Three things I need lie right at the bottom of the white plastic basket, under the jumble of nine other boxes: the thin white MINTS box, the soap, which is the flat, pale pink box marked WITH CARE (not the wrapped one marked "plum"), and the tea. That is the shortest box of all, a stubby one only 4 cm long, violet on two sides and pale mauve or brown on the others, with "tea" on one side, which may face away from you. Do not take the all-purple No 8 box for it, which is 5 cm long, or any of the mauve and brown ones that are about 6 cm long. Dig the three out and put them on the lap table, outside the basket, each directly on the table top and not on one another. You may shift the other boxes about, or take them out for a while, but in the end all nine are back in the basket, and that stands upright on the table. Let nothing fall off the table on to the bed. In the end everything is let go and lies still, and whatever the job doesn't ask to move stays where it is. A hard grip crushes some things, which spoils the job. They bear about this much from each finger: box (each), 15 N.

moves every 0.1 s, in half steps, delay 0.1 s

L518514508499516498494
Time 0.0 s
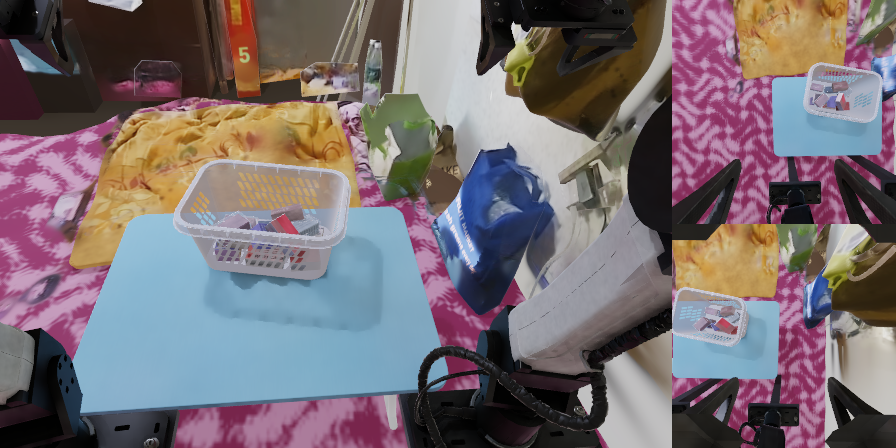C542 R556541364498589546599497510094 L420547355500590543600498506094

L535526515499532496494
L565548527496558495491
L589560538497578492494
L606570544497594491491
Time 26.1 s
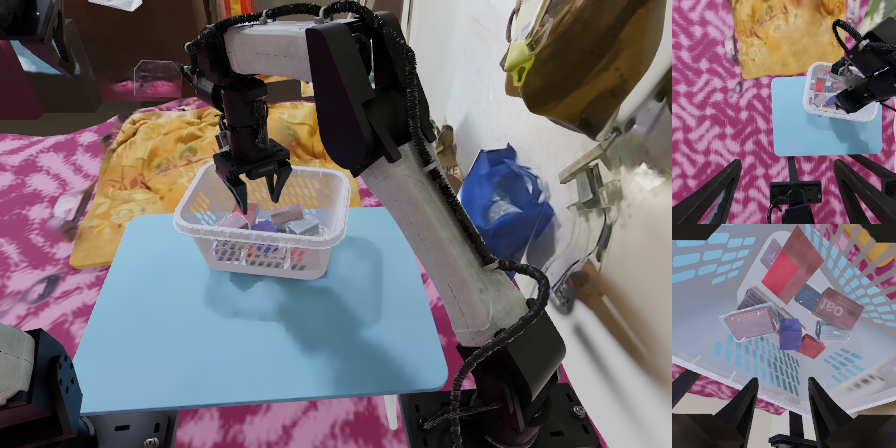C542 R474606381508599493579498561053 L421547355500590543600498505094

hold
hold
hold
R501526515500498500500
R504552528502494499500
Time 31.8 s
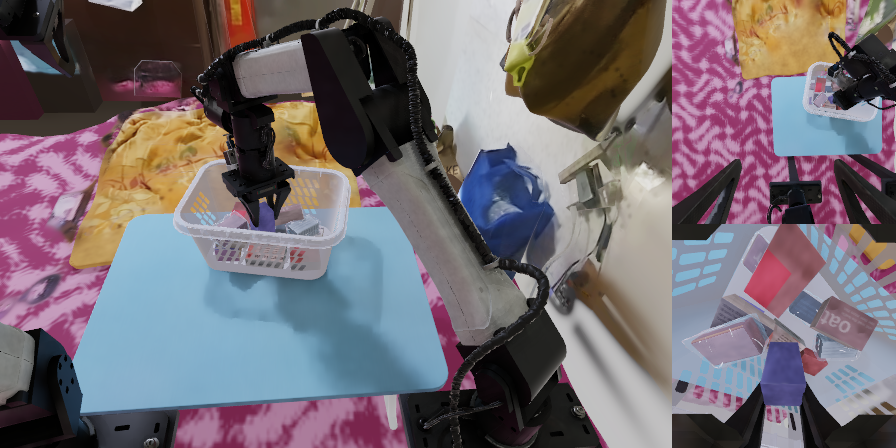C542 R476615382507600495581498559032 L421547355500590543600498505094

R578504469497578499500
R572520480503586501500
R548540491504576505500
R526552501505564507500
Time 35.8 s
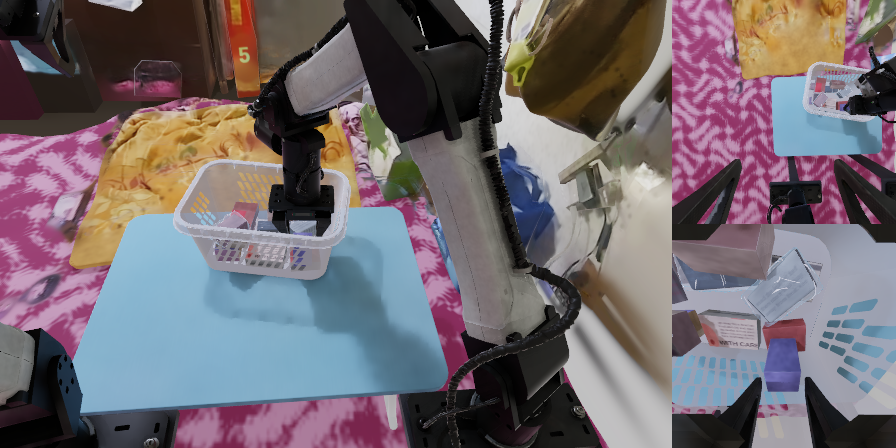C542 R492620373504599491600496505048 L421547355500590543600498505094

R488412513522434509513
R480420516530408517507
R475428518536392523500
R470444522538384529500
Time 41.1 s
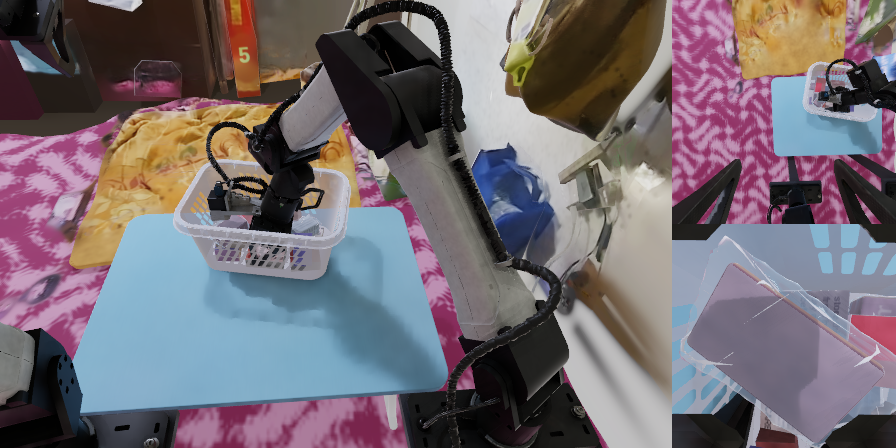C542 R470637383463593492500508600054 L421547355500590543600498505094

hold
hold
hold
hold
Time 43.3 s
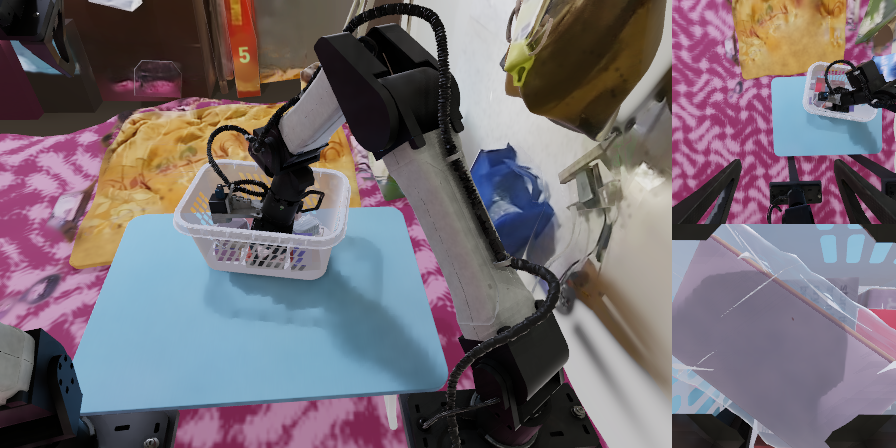C542 R471637384464593493501508600050 L421547355500590543600498505094

R500500500500500500495
R499500498500500500495
hold
R502500499500500500509
R501486502
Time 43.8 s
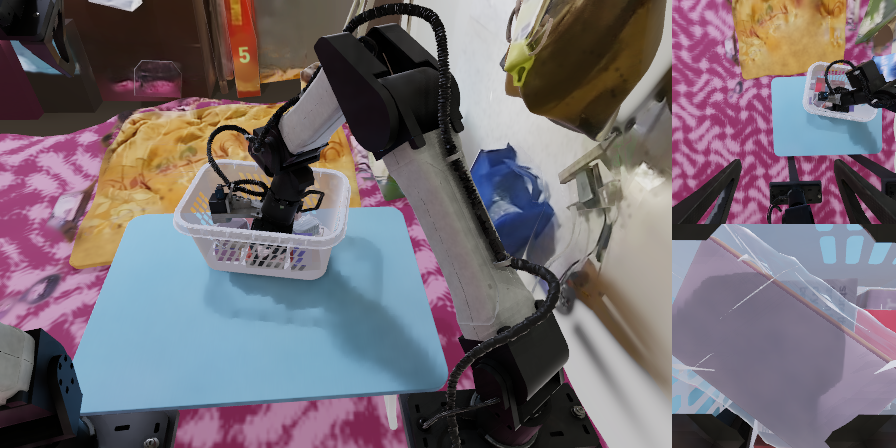C542 R471637384464593493501508600049 L421547355500590543600498505094

R502474506
R506460504
R510450503
R517440500
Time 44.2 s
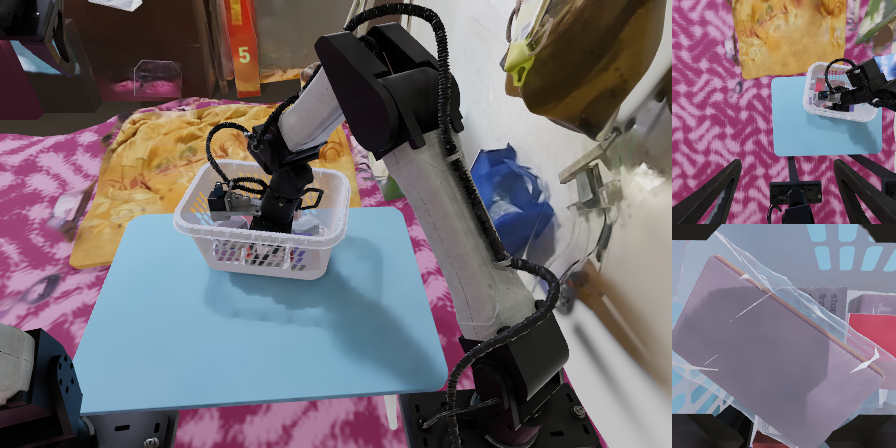C542 R471637384464593493500508600049 L421547355500590543600498505094

R518426502
R517408506
R514394510504502505500
R512392510505502507500
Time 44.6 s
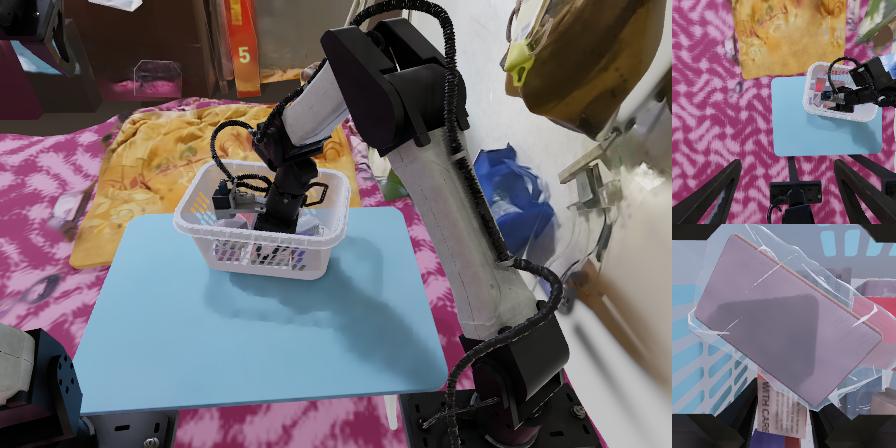C542 R473634383466593490501511599049 L421547355500590543600498505094

R512398508504500505500
R512404504
R513406500
R519380499
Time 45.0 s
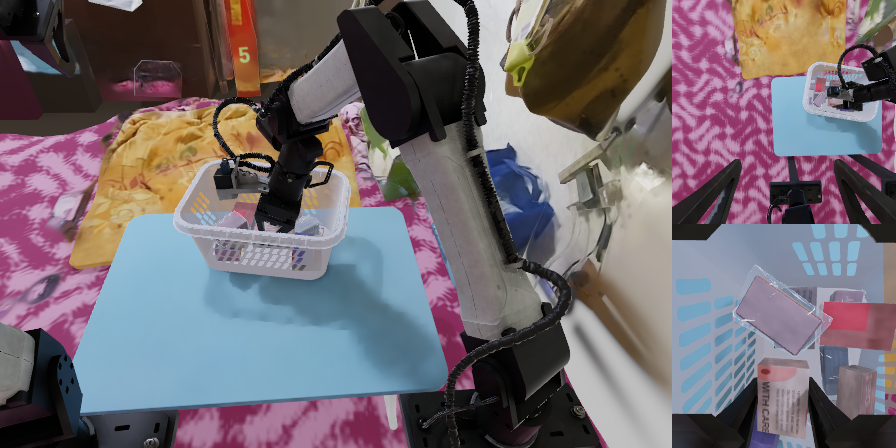C542 R475625385465593491501509600049 L421547355500590543600498505094

R526354501
R529336504
R532334499
R526378488
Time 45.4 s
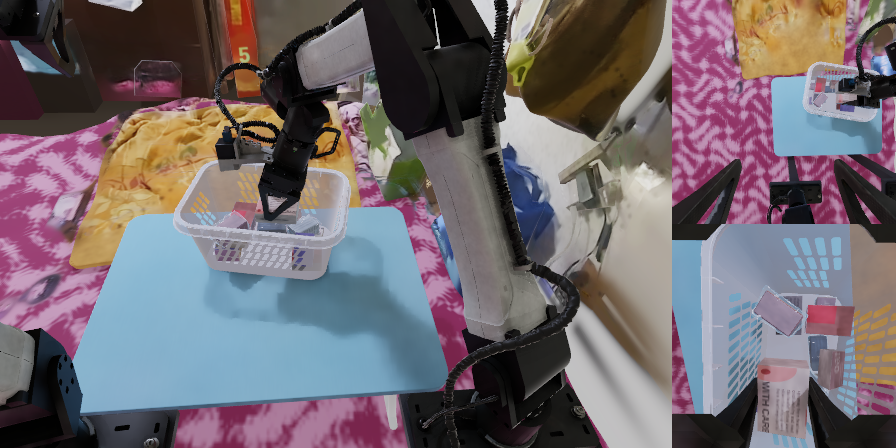C542 R477610388464593493501508600049 L421547355500590543600498505094

R520424478
R516456473494500500500
R511464477
R508464482
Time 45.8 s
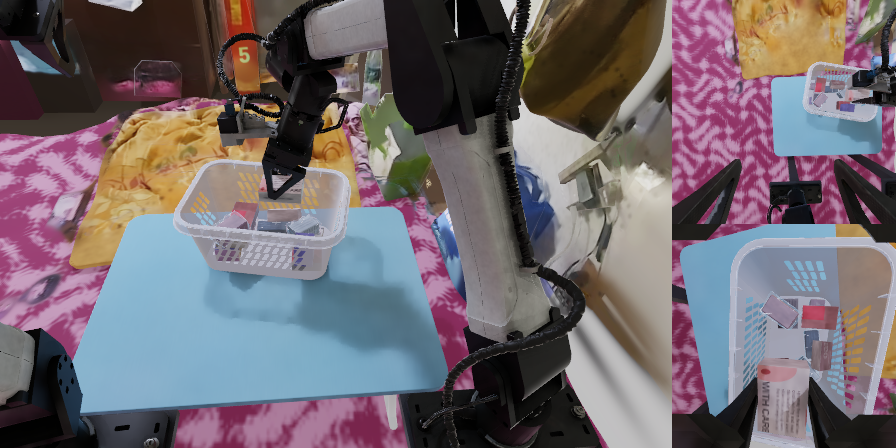C542 R479602388465593493501508600049 L421547355500590543600498505094

R507464485
R504464488
R503472490
R502486493
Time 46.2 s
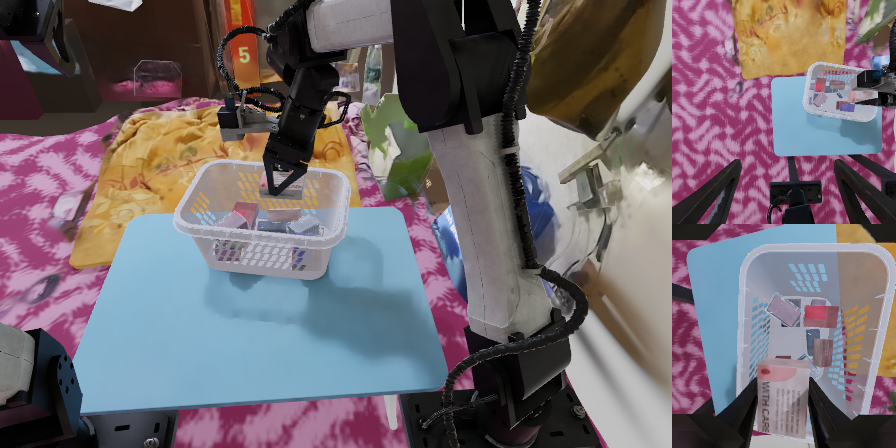C542 R480598387464593493501508600049 L421547355500590543600498505094

R502502495
R503510497
R501510497
R499508498
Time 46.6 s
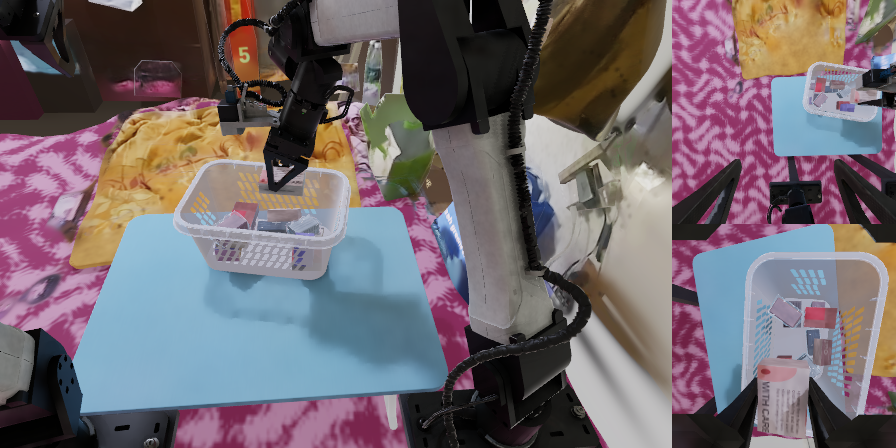C542 R480596387463593493501508600049 L421547355500590543600498505094

R500506500
R500506500
R500506500
R498504501
R498504501
R498504501
R500496472
R501488444502500499500
R501466399507500502500
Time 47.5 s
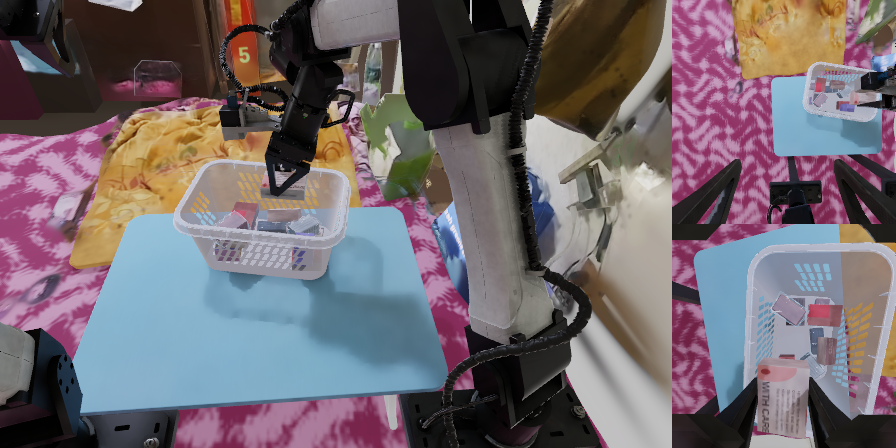C542 R482598384465593490501511599049 L421547355500590543600498505094

R492438379517502505500
R474448371522504507500
R463476382524506506500
R450556429518510502500
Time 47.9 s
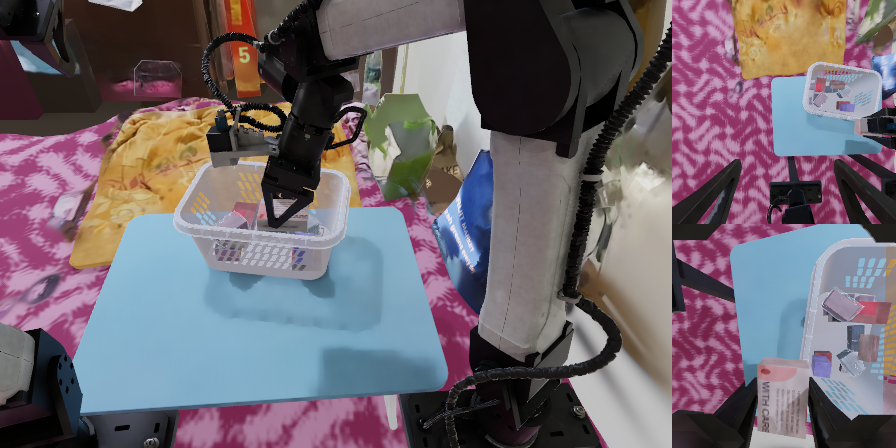C542 R482593359465593489497511599049 L421547355500590543600498505094

R437616474515514501500
R438638512516516503500
R444638527517514505500
R452612531517512506500
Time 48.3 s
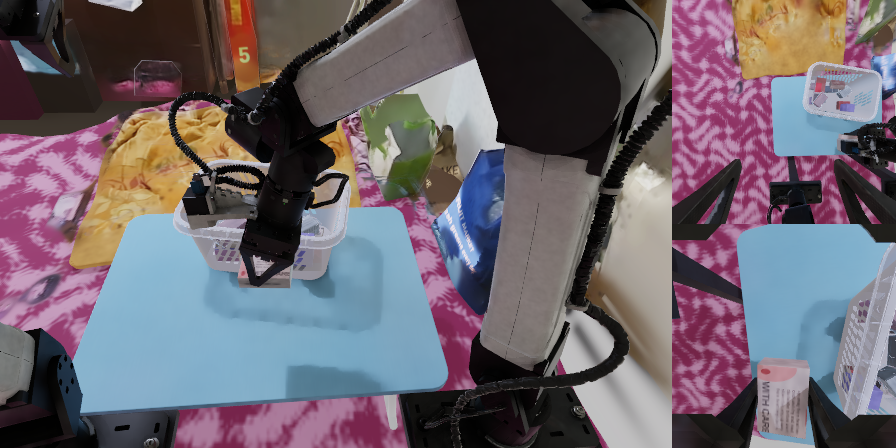C542 R478608347467594489498511599049 L421547355500590543600498505094

R453586530518508508500
R455574529516508509500
R458574526515506507500
R465576519512506504500
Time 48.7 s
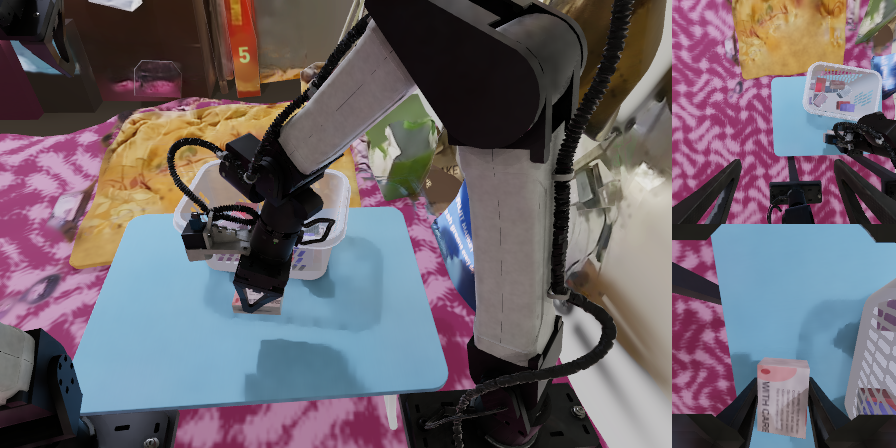C542 R474622347465594492500508600049 L421547355500590543600498505094

R469576516511504502500
R474566516511504502500
R478556515511506502500
R483544513511506502500
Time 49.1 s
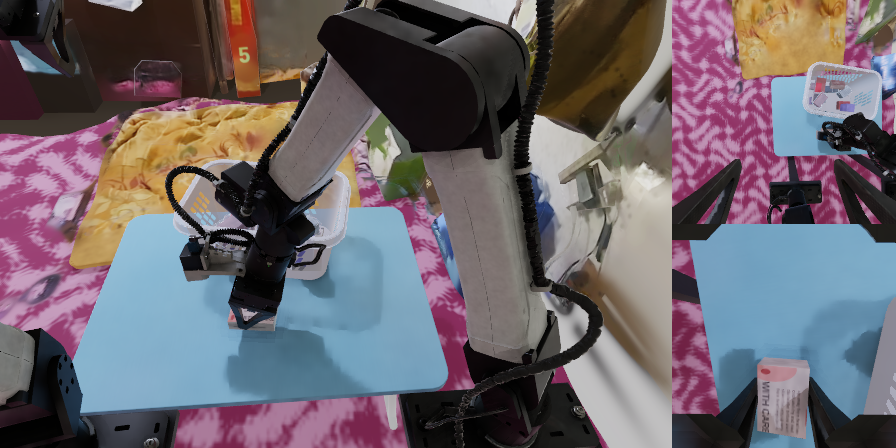C542 R471632347465593493500508600049 L421547355500590543600498505094

R485538512511506500500
R490530512509504501500
R492526512508504499500
R493522511508504499500
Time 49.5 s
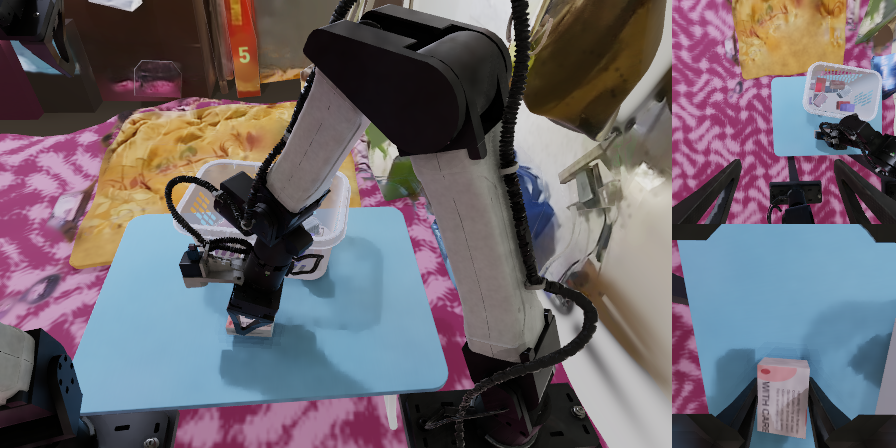C542 R470635347464593494501507600049 L421547355500590543600498505094

R493520511508504497500
R495520510508504497500
R497522510508504497500
R496516508506504498500
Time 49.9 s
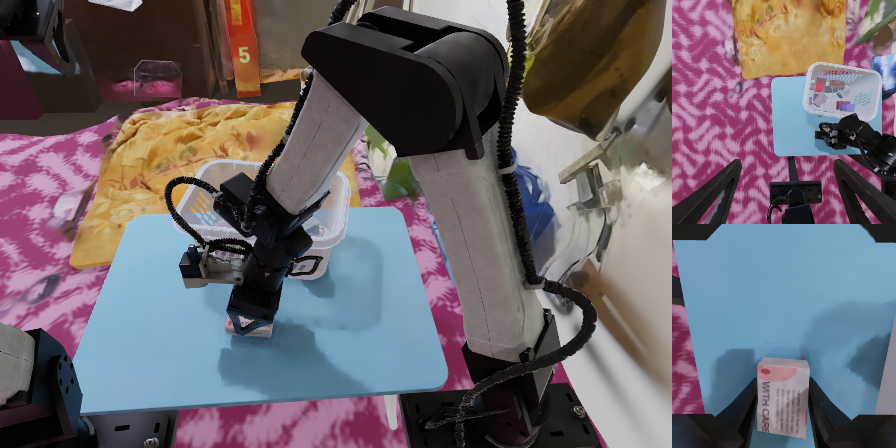C542 R470636347464593495501505600049 L421547355500590543600498505094

R496508508
R498502505
hold
hold
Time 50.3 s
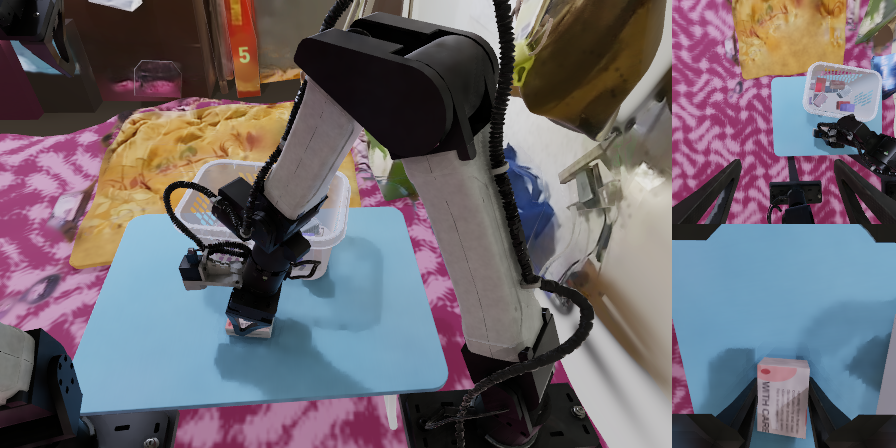C542 R469637348464593498503503600049 L421547355500590543600498505094

hold
hold
hold
R501502497499498498514
R501500497499498498509
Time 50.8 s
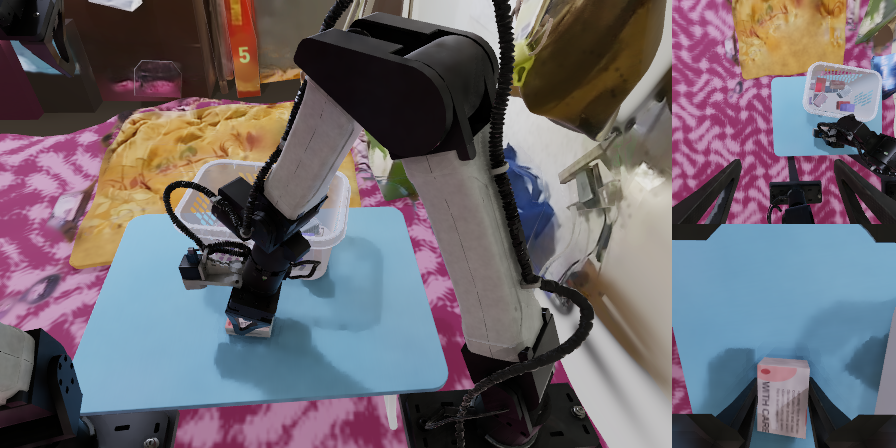C542 R469637348464593498503503600052 L421547355500590543600498505094

R500492500
R501484504
R503476503
R504468505
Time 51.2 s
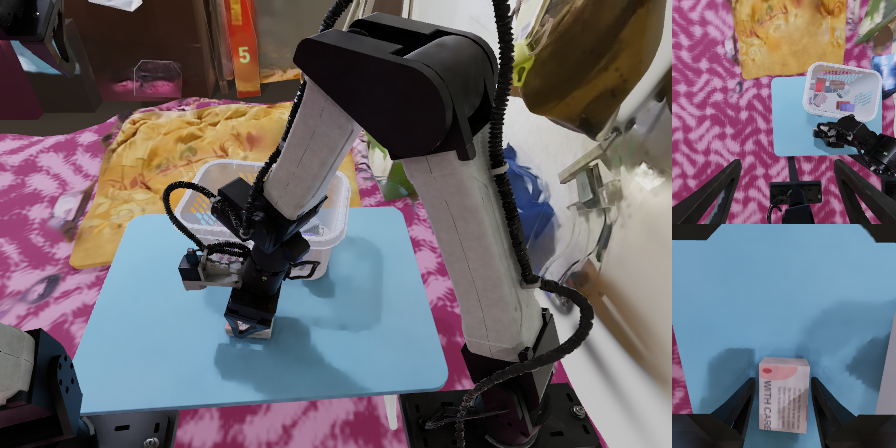C542 R469637348464593498503503600059 L421547355500590543600498505094

R507456506
R507444508
R510424509
R512410510504498505500
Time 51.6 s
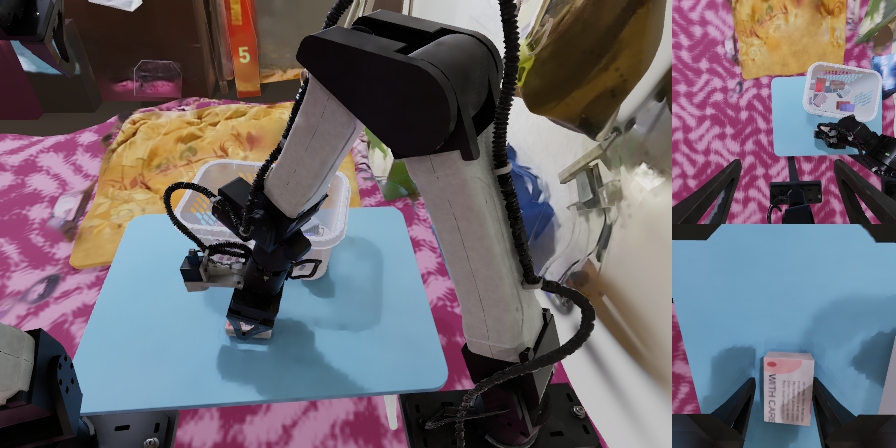C542 R470636347466594497503504600059 L421547355500590543600498505094

R517406511
R522408509
R525412504
R525410504
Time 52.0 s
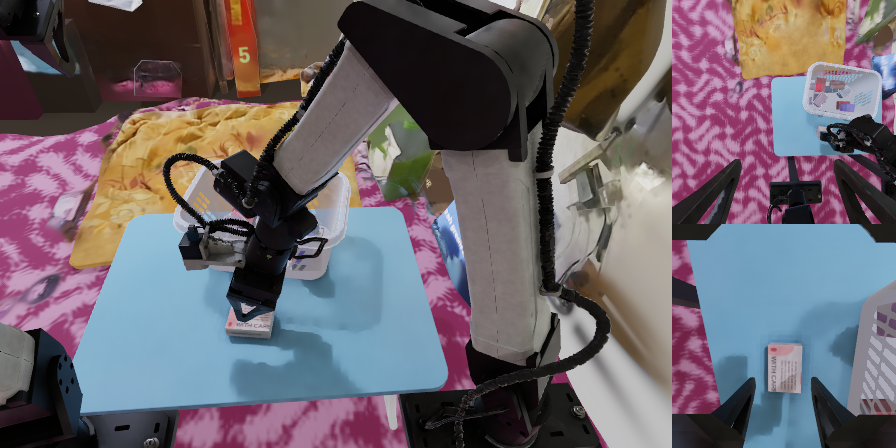C542 R472626348465593499504503600059 L421547355500590543600498505094

R526388507
R528364511
R516346532503476503500
R505344549504458499500
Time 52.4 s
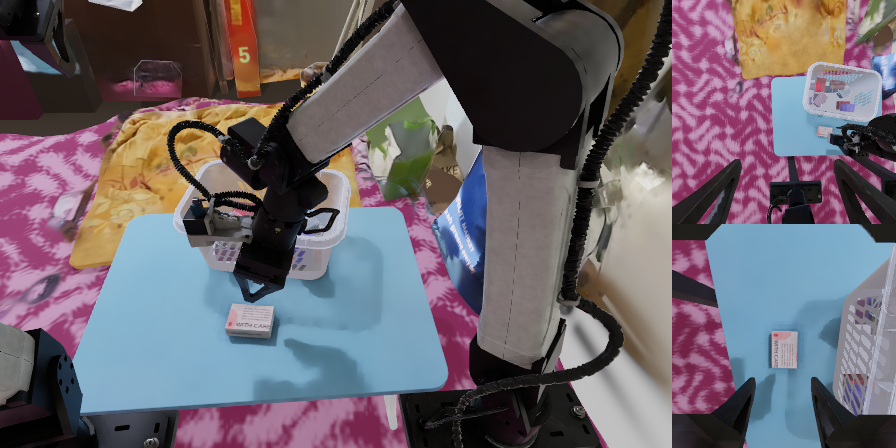C542 R475613350465594499503502600059 L421547355500590543600498505094

R483388570504430494500
R473442572502412489500
R470498564499398479500
R475516558498392477500
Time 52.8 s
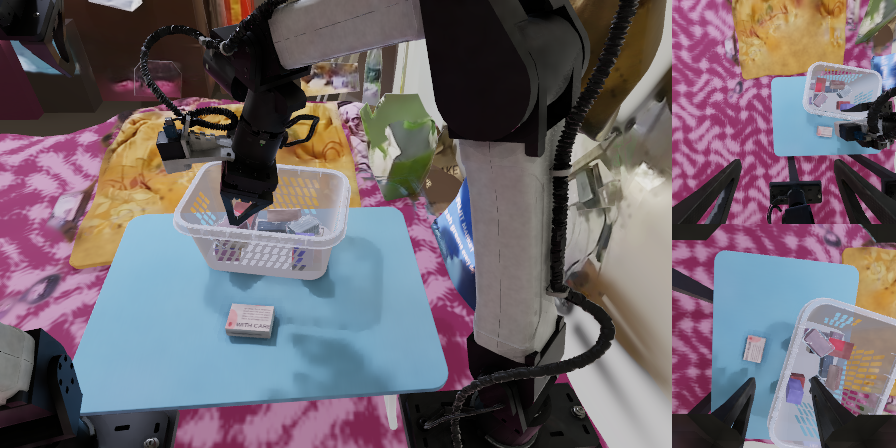C542 R465595368464593499476492597059 L421547355500590543600498505094

R480510554500392483500
R487504552502396489500
R505530532498422488500
R520556514494446485500
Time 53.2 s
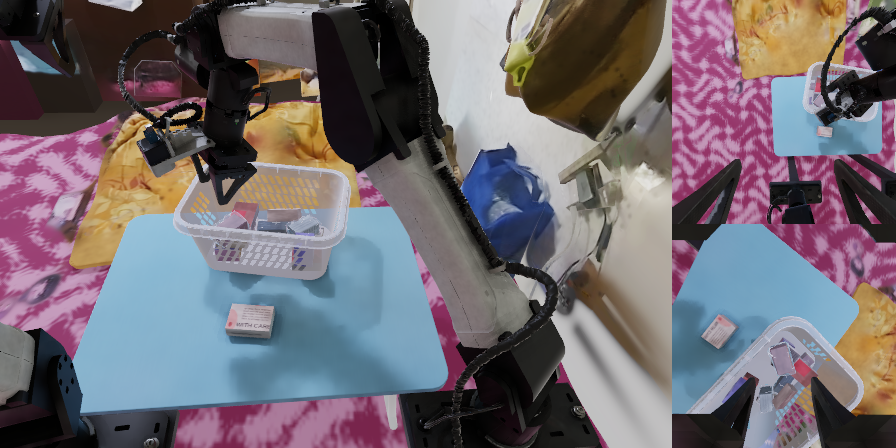C542 R452598383471595491434487574059 L421547355500590543600498505094

R534548489489468483500
R534522488491480488500
R528494490493488494500
R523482494494492496500
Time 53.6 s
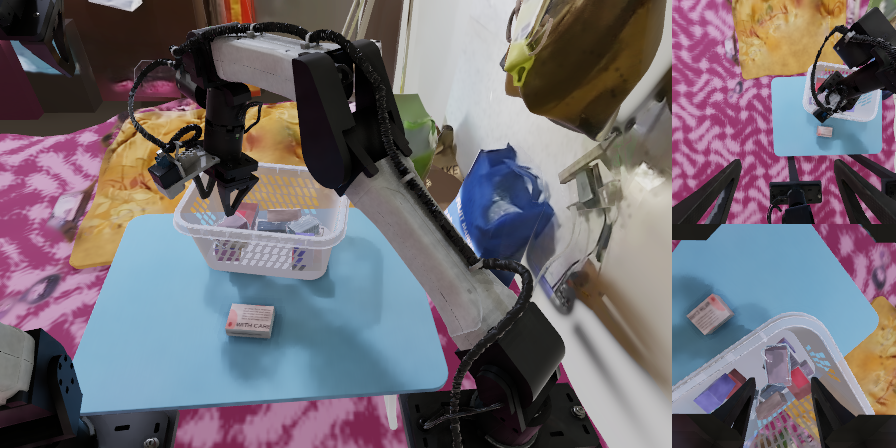C542 R452608384478596485422492562059 L421547355500590543600498505094

R523484492494494496500
R523484494494496496500
R523494492493498494500
R518494491494498496500
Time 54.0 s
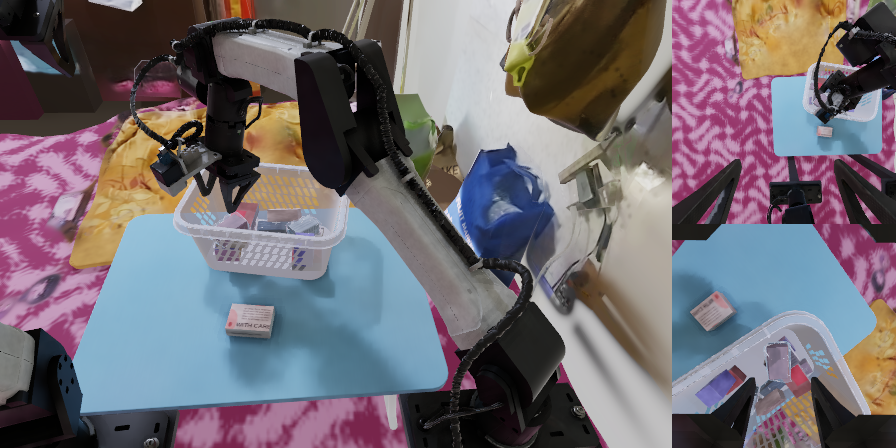C542 R453606384478596484421492560059 L421547355500590543600498505094

R508494493
R500496496
R497496499
R496496500
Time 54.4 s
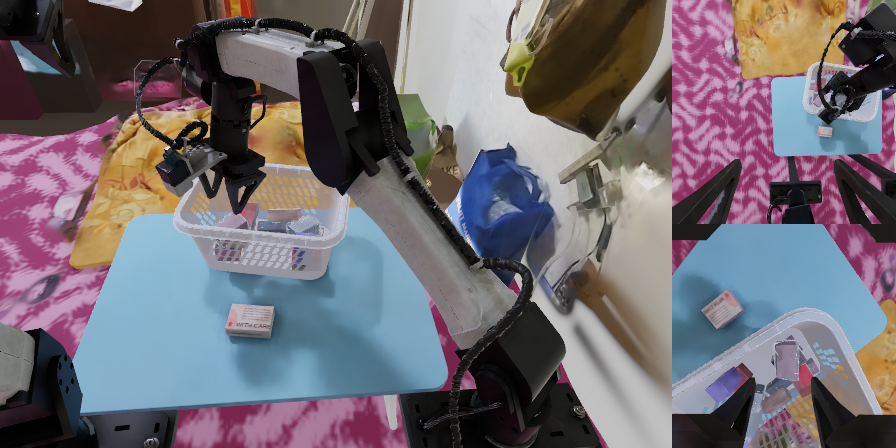C542 R455606384481596482420495560059 L421547355500590543600498505094

R496496501
R496498501
R496498501
R496498500
R496498501
R496498501
R496498501
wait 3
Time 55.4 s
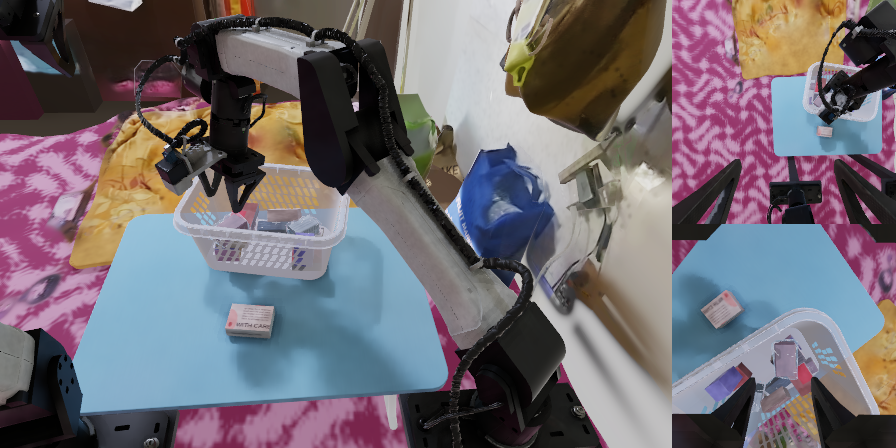C542 R455605384480596482420494560059 L421547355500590543600498505094

R501524502497500499500
R504548505493498498500
R501566508493498498500
R498584511493498498500
R496578512
R493564511
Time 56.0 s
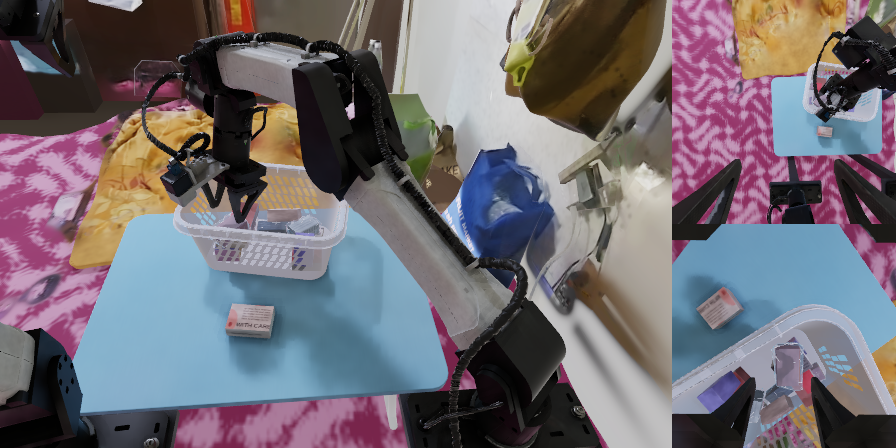C542 R455613384482596479420498559059 L421547355500590543600498505094

R495550508
R498550505
R500546504
R500544504
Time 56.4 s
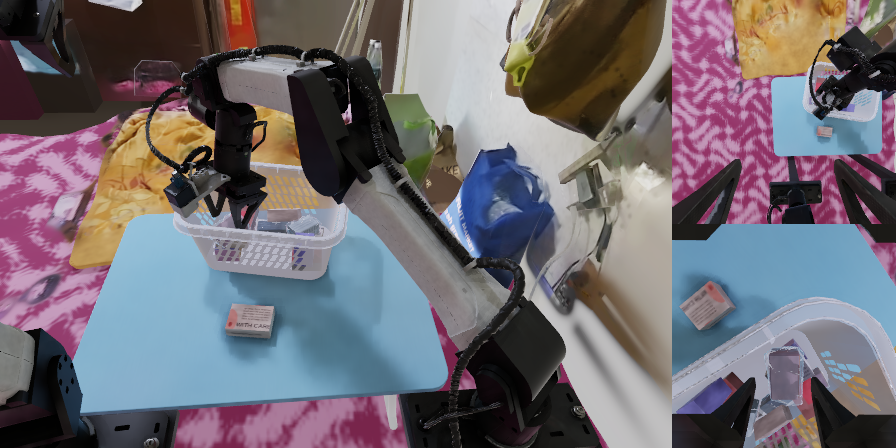C542 R455618385482596480419497559059 L421547355500590543600498505094

R498538501498500501495
R497532499498500501495
R501528497498500501495
R502528495497500499495
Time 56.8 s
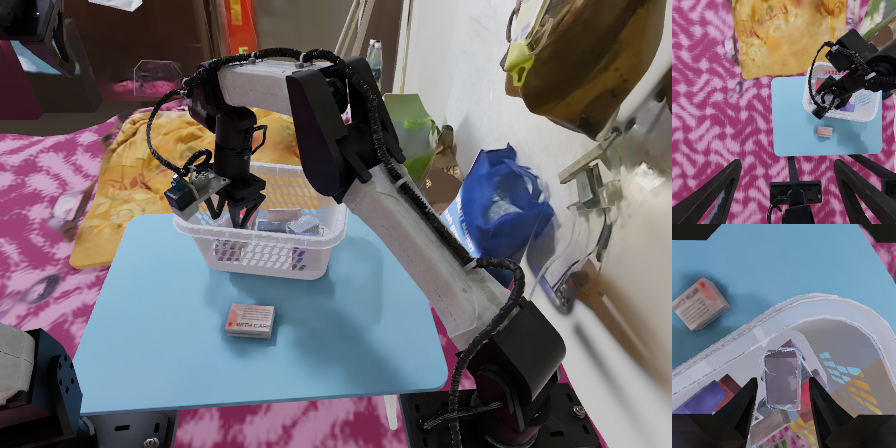C542 R454619385481596481419496559054 L421547355500590543600498505094

R502526495497500499495
R499518498498500501495
R499518498498500501495
R499516498498500501495
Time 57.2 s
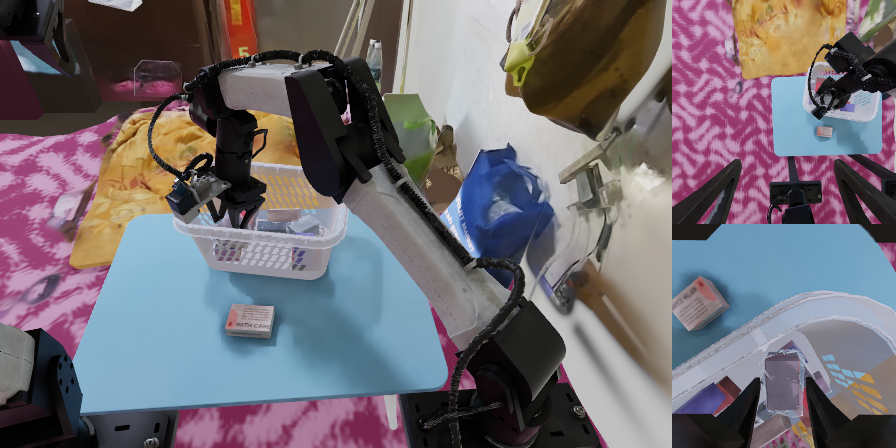C542 R454621385481596480419497559048 L421547355500590543600498505094

R501514497498500501495
R499510498498500501495
R500506500498500501495
R500502500500500500495
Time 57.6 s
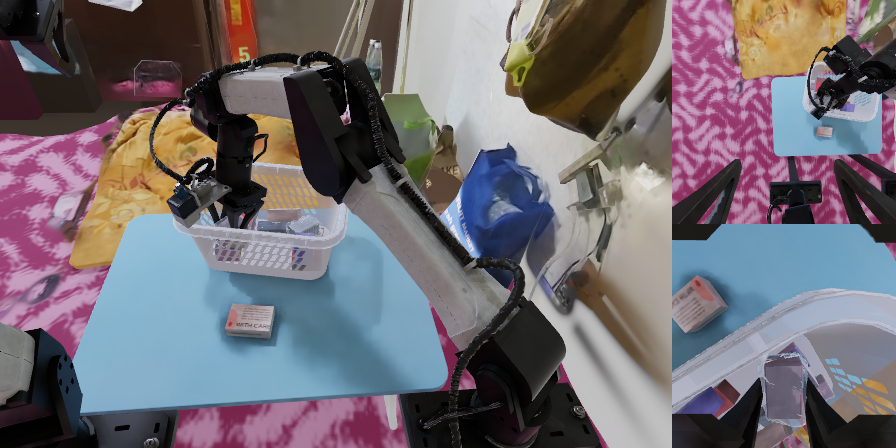C542 R454623385481596479419497559041 L421547355500590543600498505094

R501500502500500500495
R501502502500500500495
hold
hold
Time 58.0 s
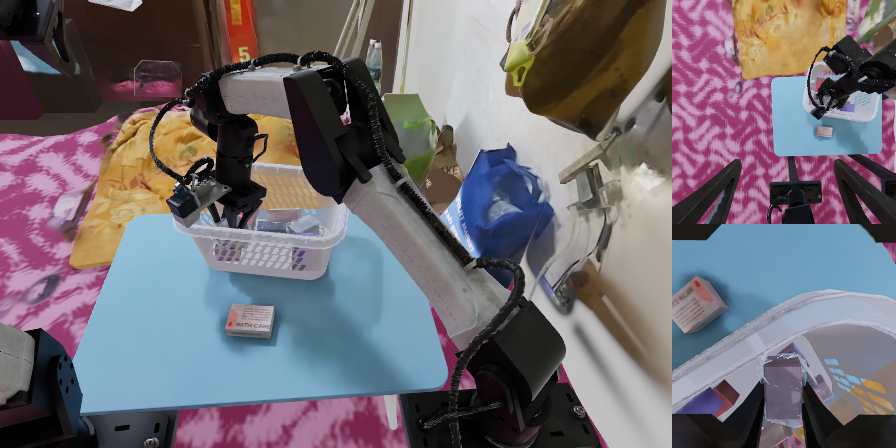C542 R454623385481596479419497559034 L421547355500590543600498505094

hold
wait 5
R501498502500500500495
R500498500500500500495
hold
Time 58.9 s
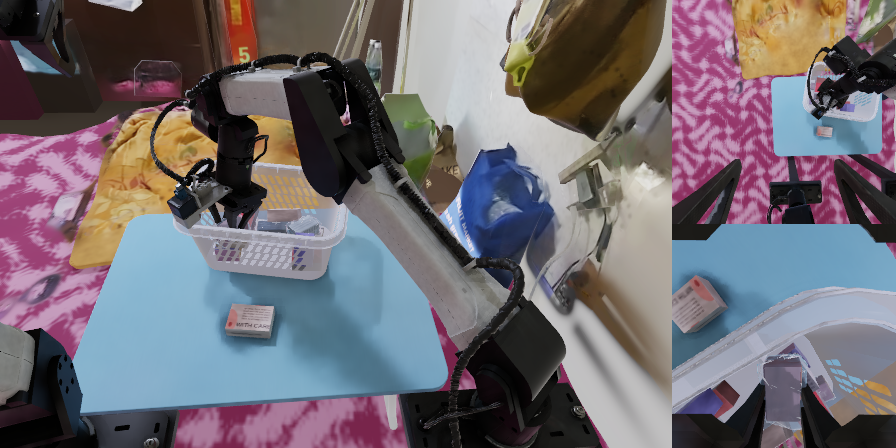C542 R454623385481596479419497559031 L421547355500590543600498505094

hold
R498484501
R498470501
R502450495
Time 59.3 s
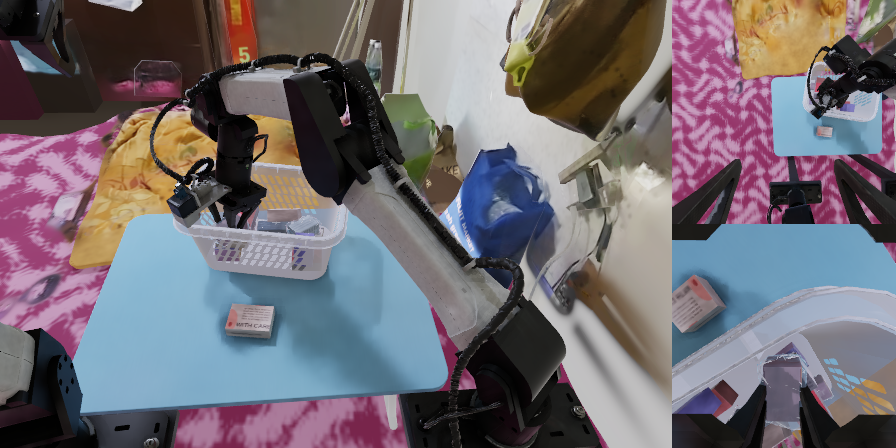C542 R454622386480596480419495559030 L421547355500590543600498505094

R513438484
R526430478495508493500
R530418478496514495500
R541408485499530496500
